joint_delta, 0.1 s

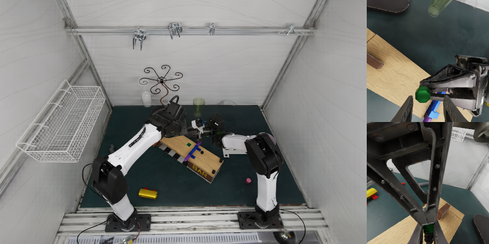R joints 27 117 70 38 -66 -23, 379 42 192, -4 100 -7, 97 5 24, 13. L joints -34 96 92 -49 -1 -37, 367 59 227, 50 -32 -81, -4 -94 34, 39. Camera -135 66 887, 64 -2 -76, -2 -100 1

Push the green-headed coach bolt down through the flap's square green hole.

R499501498500502499487 L509507480520512507501
